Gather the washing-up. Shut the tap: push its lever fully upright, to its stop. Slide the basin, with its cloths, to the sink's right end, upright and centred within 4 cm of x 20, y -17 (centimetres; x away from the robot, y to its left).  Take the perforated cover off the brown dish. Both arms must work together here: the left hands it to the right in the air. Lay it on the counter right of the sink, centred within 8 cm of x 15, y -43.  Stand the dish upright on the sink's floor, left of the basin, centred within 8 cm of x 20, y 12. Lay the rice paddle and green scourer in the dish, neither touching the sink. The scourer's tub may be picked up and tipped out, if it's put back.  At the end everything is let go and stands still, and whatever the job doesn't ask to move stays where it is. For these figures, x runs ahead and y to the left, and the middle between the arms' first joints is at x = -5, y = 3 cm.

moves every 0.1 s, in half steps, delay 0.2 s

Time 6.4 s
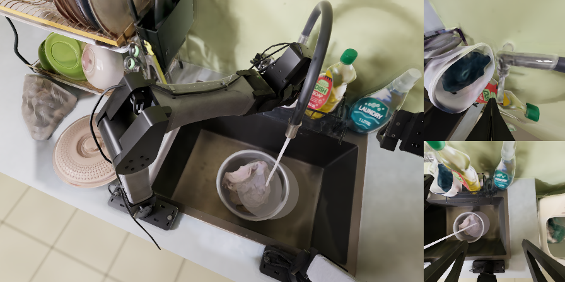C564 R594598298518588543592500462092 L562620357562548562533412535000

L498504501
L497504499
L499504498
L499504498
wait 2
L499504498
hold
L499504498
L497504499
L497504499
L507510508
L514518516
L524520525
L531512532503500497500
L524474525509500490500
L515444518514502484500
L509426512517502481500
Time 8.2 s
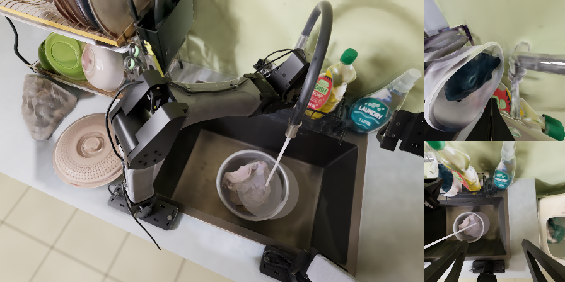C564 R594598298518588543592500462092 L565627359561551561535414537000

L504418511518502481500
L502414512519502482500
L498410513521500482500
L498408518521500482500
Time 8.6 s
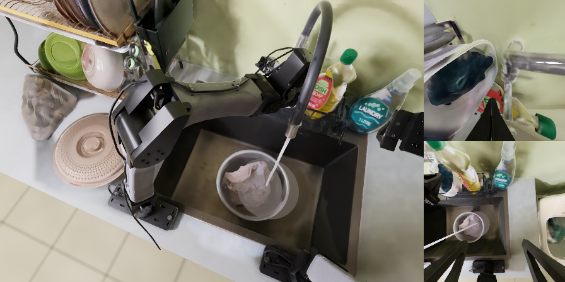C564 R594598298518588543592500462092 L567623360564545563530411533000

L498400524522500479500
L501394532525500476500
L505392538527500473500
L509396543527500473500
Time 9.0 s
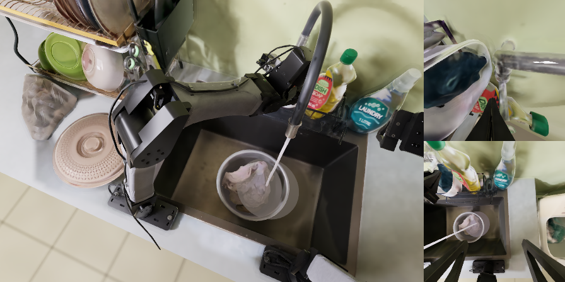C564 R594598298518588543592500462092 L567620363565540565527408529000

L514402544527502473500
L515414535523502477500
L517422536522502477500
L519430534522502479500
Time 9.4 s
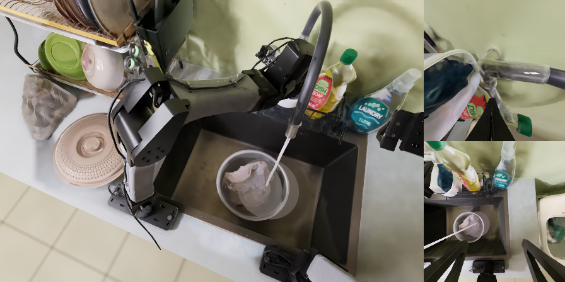C564 R594598298518588543592500462092 L568615367566532568521405524000

L519434534520504480500
L515440531519504482500
L515446529517504483500
L515448529518502485500
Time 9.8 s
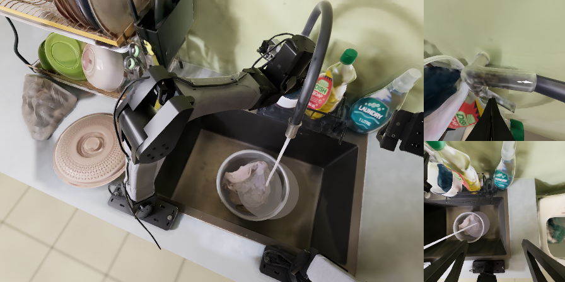C564 R594598298518588543592500462092 L569613370567526569517403520000

L515450529518502485500
L513452523517504488500
L509454518515504488500
L509452518515504488500
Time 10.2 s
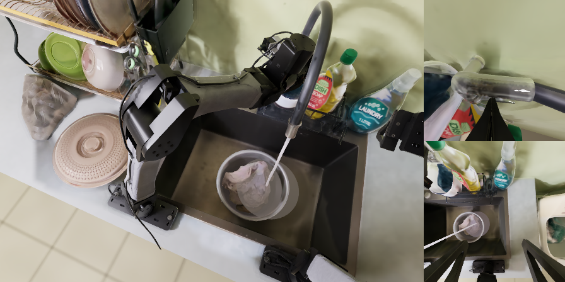C564 R594598298518588543592500462092 L570613372568523570515403518000

L509454518512504487500
L509454518512504487500
L511454517512504487500
L511454517512504487500
L509454518512504487500
L494460502510508492500
L479464484506512498500
L444482450498520513514
L406496417491526527506
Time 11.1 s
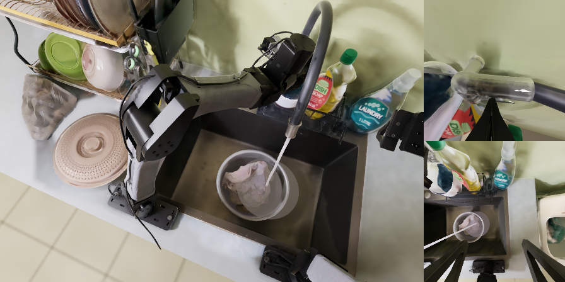C564 R594598298518588543592500462092 L569614371569524568516403518001

L379496399488530536505
L368502399487530541500
L369538403485534548508
L371580402484536557507
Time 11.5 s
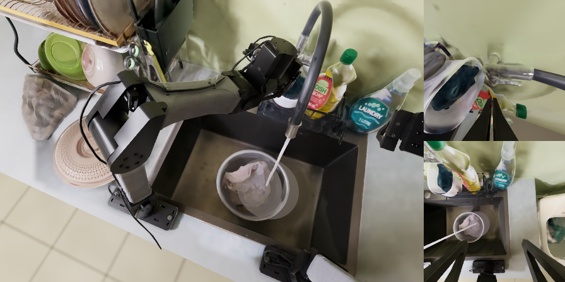C564 R594598298518588543592500462092 L554614360571536561530407521005

L379612401484542561514
L385622399486544560511
L393624398489550559517
L400622400493552556512
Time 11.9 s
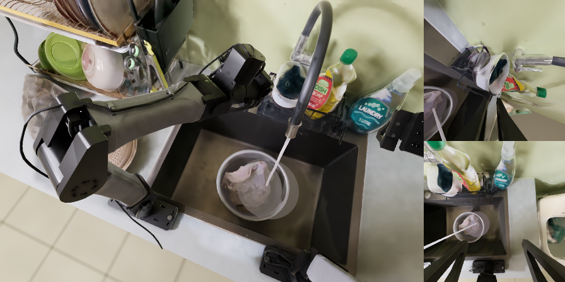C564 R594598298518588543592500462092 L533630347565562545560423521025

L403620401494556553515
L401616402495560551509
L396608401496566548508
L393600398495570546500
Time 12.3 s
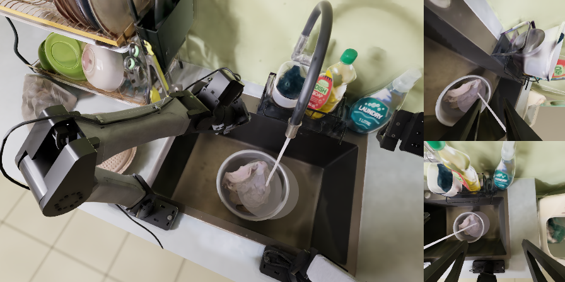C564 R594598298518588543592500462092 L518651334553580527582443507043

L398600399497572544500
L402604399493574541500
L437618421494562532500
L471630443495548521500
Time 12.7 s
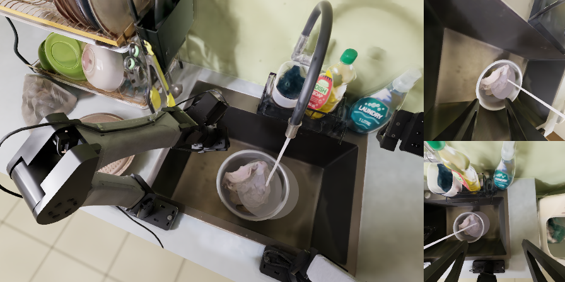C564 R594598298518588543592500462092 L503669321539591511591464481045

L507624468497532510500
L535602490502520499500
L548558510509512488500
L545534518510508486500
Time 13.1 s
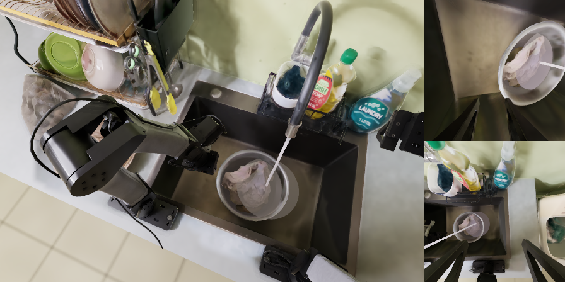C564 R594598298518588543592500462092 L499689313528596500592473470045

L530510513509504488500
L517502505504502494500
L506498498
L497502492
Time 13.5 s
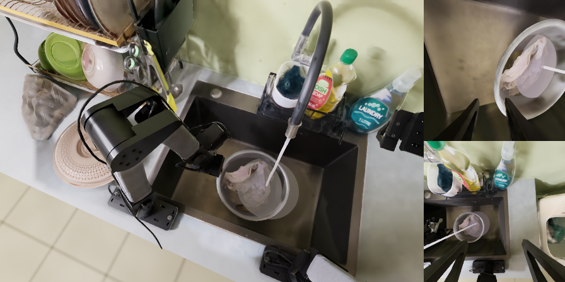C564 R594598298518588543592500462092 L505693316534594504589469466045

L495502491
L494502489
L494504489
L492504490
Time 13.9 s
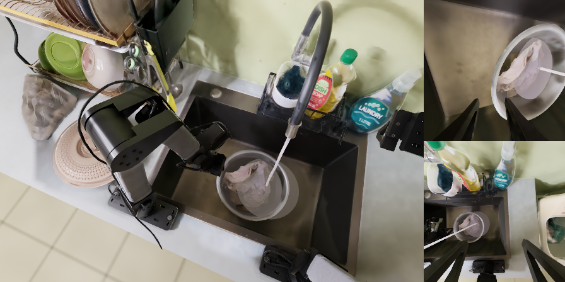C564 R594598298518588543592500462092 L506693317535594504589469466045

L493504492
L491504493
L491502493
L491502493
L494502494
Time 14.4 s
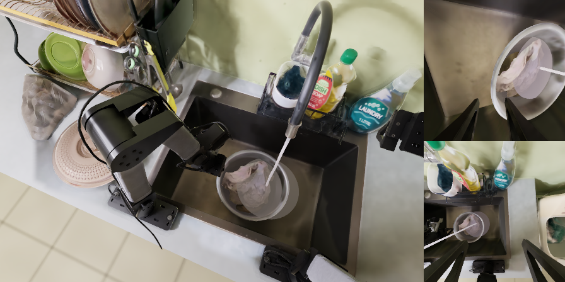C564 R594598298518588543592500462092 L506693316534594504589469466045

L497500497
hold
hold
hold
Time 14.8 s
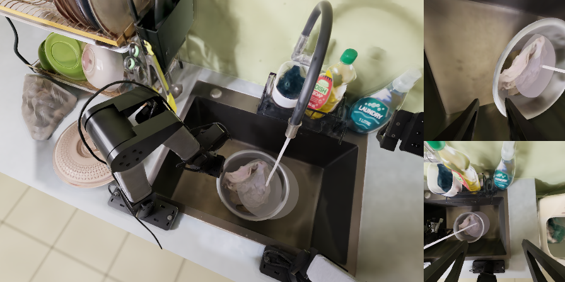C564 R594598298518588543592500462092 L505693315533594503589470466045

hold
L507514502
L514530503
L523550504
L534560511502500495500
L544544520507500489500
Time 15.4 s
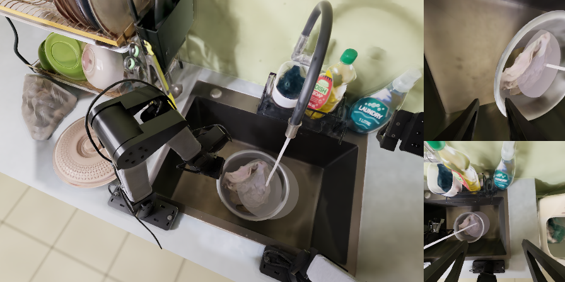C564 R594598298518588543592500462092 L504698313530596500590472467045

L546530526509500488500
L534514524509498490460
L530504523509498490460
L518500521508498493475
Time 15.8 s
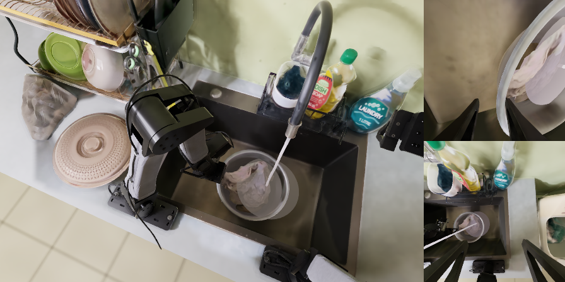C564 R594598298518588543592500462092 L508704314532595500589470466019

L512502515505500496489
L512502515503500497489
L513502512503500497489
L513488512499500485490
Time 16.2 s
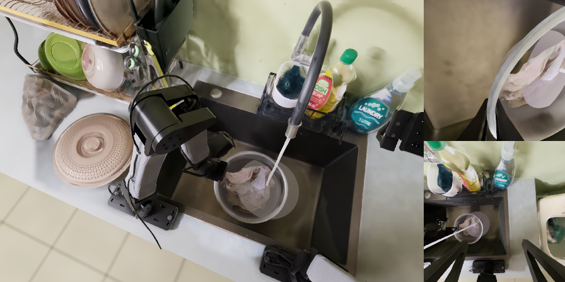C564 R594598298518588543592500462092 L507704314532595501589470467012

L515474512495500474490
L539466507493500469490
L568456499492502460490
L610456492495506463490
L640456488495506463490
L667458486498508465490
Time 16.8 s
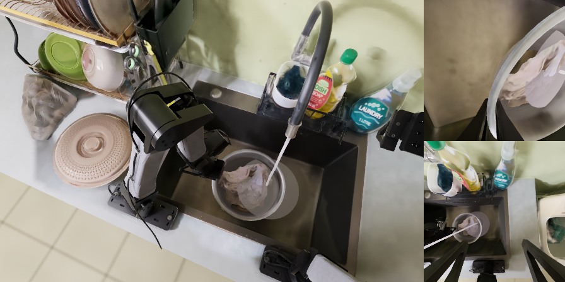C564 R594598298518588543592500462092 L506704314534594499590468471012

L500500500500500500490
L500500500
L513496500
L511496500
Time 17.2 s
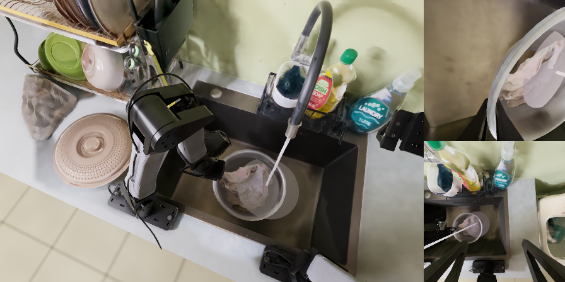C564 R594598298518588543592500462092 L506704314534594500591467473012

L508498499
L508498499
L510490498497504492490
L513482500493504488490
L511482500493504488490
L514474497491504482490
L516466496492504477490
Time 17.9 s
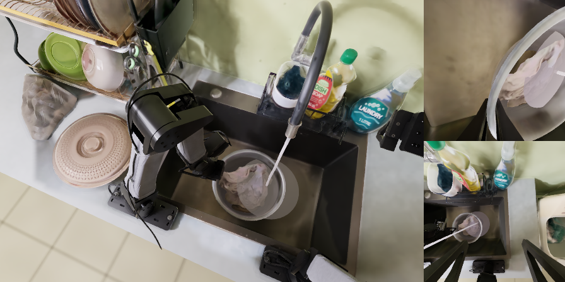C564 R594598298518588543592500462092 L506704314534594500590467473012

L520460497490506474490
L525454497492506471490
L532450499492508467490
L532454499494506470490
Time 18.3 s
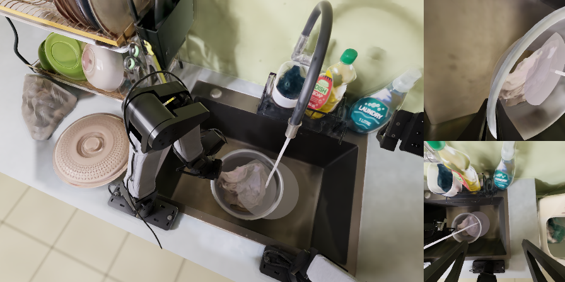C564 R594598298518588543592500462092 L505703314537593497590463476012

L528462501496506476490
L528466501499506479490
L530466500499506479490
L530466500499506479490
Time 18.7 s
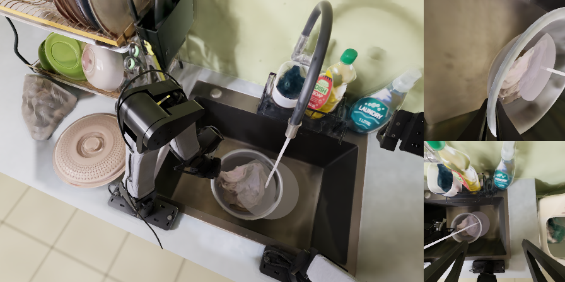C564 R594598298518588543592500462092 L505702314541591495588459477012

L530466502499506479490
L531468504499508479490
L534472505499508479490
L532478501500506483490
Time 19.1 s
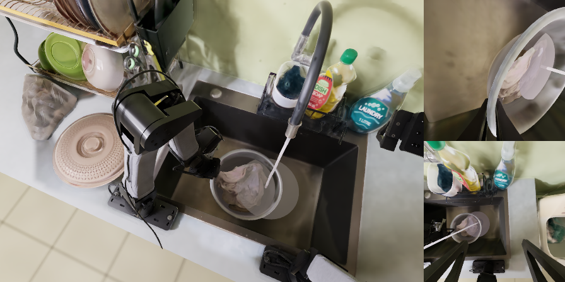C564 R594598298518588543592500462092 L504700314542591495588458477012

L525484499500506487490
L522488503500504489490
L517492505502502493490
L515494505502502495490
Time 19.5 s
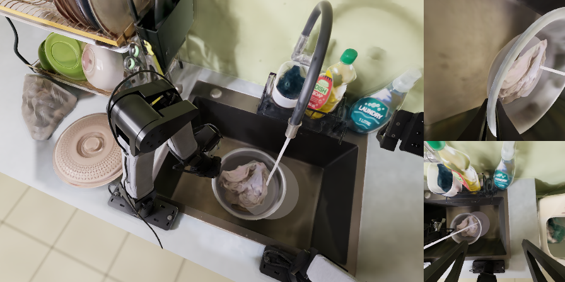C564 R594598298518588543592500462092 L506699313546588492585454476012

L512496509505500496490
L510496509
L507496508
L505498507
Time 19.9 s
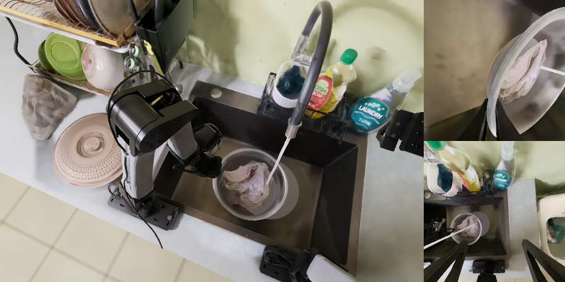C564 R594598298518588543592500462092 L508698313548587493584452475012

L503500503
hold
hold
hold
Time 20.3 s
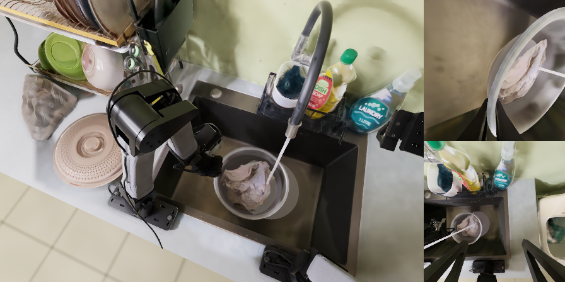C564 R594598298518588543592500462092 L508698314549587493584451474012

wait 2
L516502498
L533502497
L561504491
L574508488
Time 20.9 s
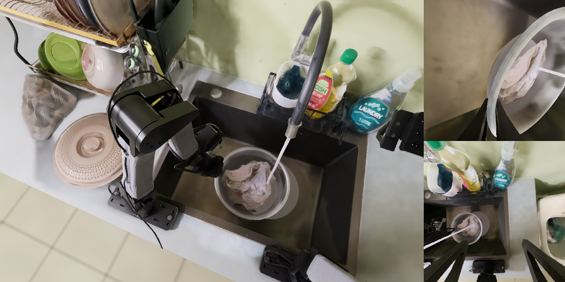C564 R594598298518588543592500462092 L512697313549587493583451472012

L578516487497494503490
L574524486496490508490
L569528490497488510490
L569528492499488509490
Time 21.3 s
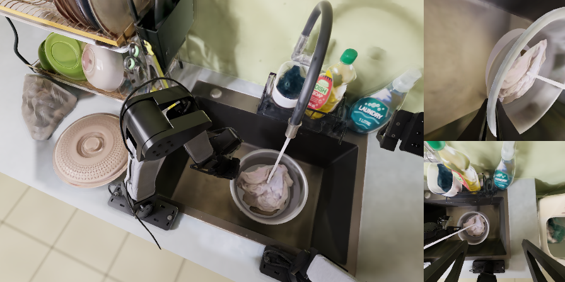C564 R594598298518588543592500462092 L528696310552585491580448470012

L570528494500488511490
L568530493500488513490
L550540497502488516490
L532550499502488518490
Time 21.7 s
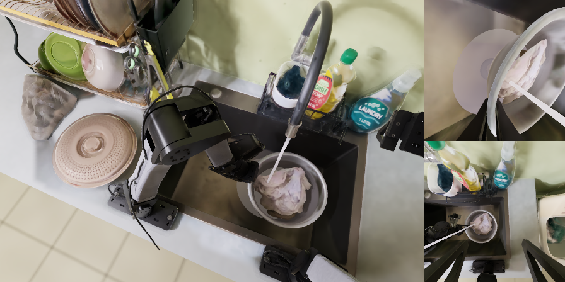C564 R594598298518588543592500462092 L542696307553584491580447470012

L503558508503488520490
L483562512506488521490
L476552515507490519490
L480538516507492514490
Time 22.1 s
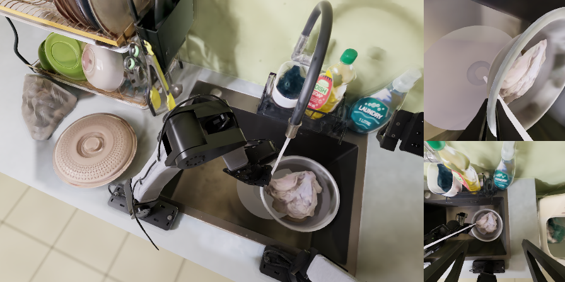C564 R594598298518588543592500462092 L547700306549587491582450472012

L488526515506492511490
L493522515507494508490
L493522515507494508490
L490522514507494508490
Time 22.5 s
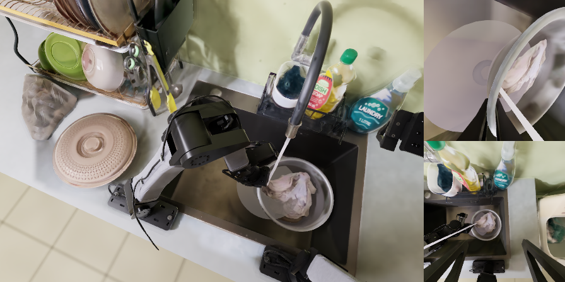C564 R594598298518588543592500462092 L546702306548588492583452473012

L489522510505494507490
L490516508504496505490
L495508504
L495508504
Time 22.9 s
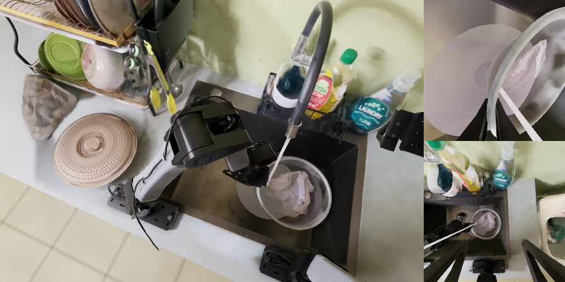C564 R594598298518588543592500462092 L546703307546589494585454474012

L495508504
L495508504503498503535
L495508504503498503535
L489510500502500506526
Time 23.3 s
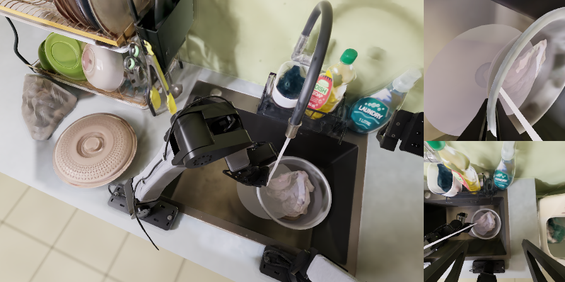C564 R594598298518588543592500462092 L547703307547588494584453474020

L465524491497500516500
L460528489496500518500
L461526491495500517500
L454502491497500516500
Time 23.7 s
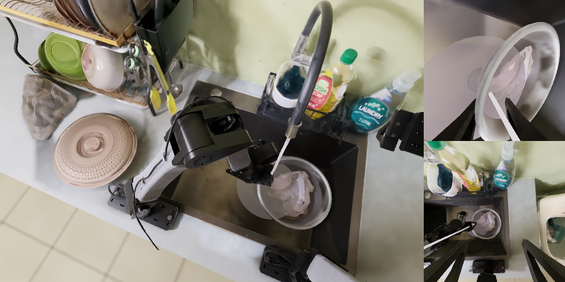C564 R594598298518588543592500462092 L550702308551586496582450473046

L449478493497500514500
L427432505505504515500
L424380519515508512500
L410354534526510514500
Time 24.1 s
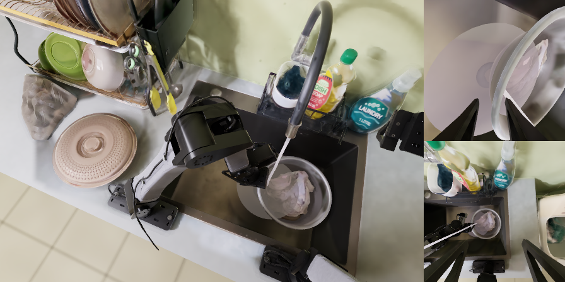C564 R594598298518588543592500462092 L541700306542590494587458473046

L391362539532508523500
L359390534531504540500
L337408527529500551500
L324416525529496556500
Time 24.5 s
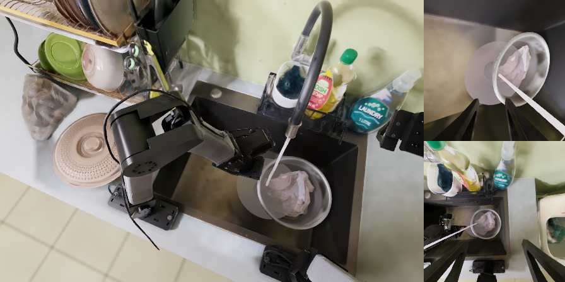C564 R594598298518588543592500462092 L532678312541591507587463466046

L317416524527496558500
L314418520526494559500
L311418519522494562500
L312418515521494565500
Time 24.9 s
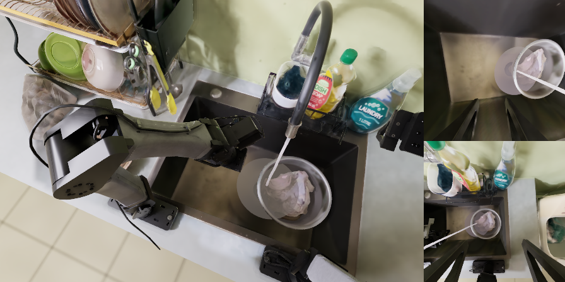C564 R594598298518588543592500462092 L511665316521596521593488466046

L313414512519492565500
L310422505515488571500
L304428499511484577500
L306442487506482583500
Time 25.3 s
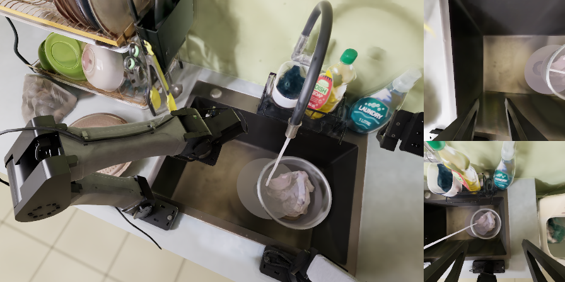C564 R594598298518588543592500462092 L484653319489594532594520473046

L314450480503480584500
L333460473501482585500
L344472467500480587500
L367486461495486587500
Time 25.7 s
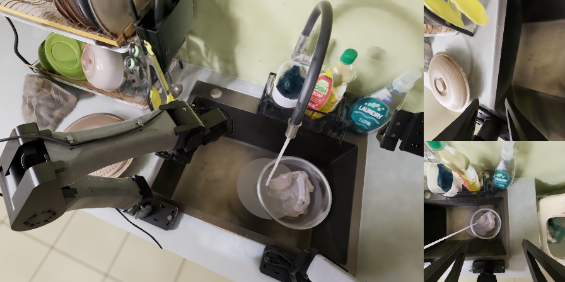C564 R594598298518588543592500462092 L462649318453583531583553481046

L393488462493490581500
L423484470497494563500
L443478478498498547500
L456472484501498532500
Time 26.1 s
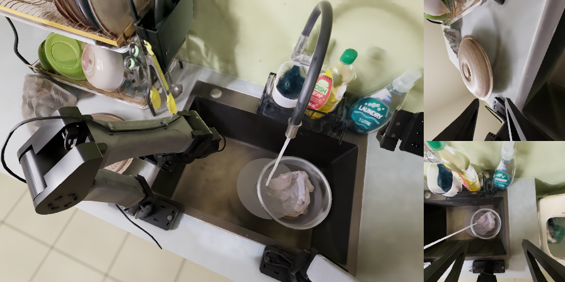C564 R594598298518588543592500462092 L450652313427564524561577483046

L464470488500498523500
L466468489499500522500
L468470488497500520500
L467470486495500521500
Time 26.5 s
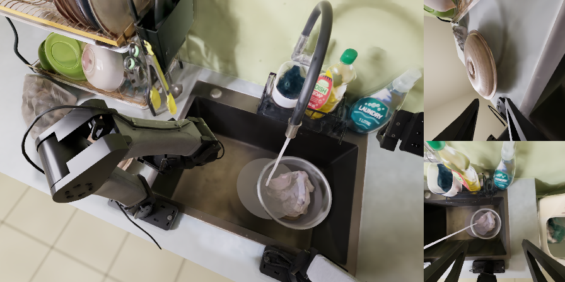C564 R594598298518588543592500462092 L449652313425561525559579485046

L467470486493500522500
L470472487494502519500
L477476489495502515500
L482480492495500510500
